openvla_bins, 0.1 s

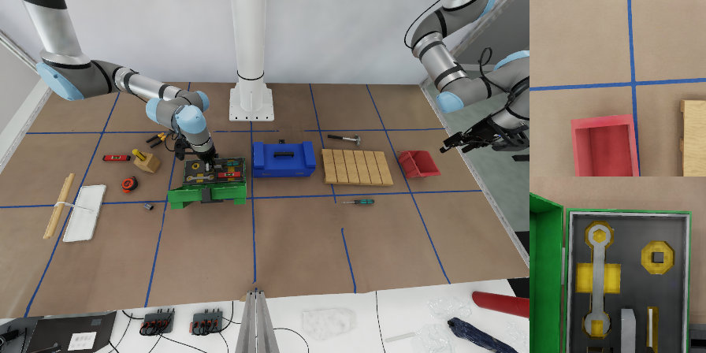R -235 -46 795, -5 42 91, -11 -91 41, 34. L 759 -101 714, -1 45 89, -100 -1 -1, 88. Camera 807, 5 -42 -91

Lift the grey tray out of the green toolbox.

128 128 128 128 128 127 99 128 128 128 128 128 128 255
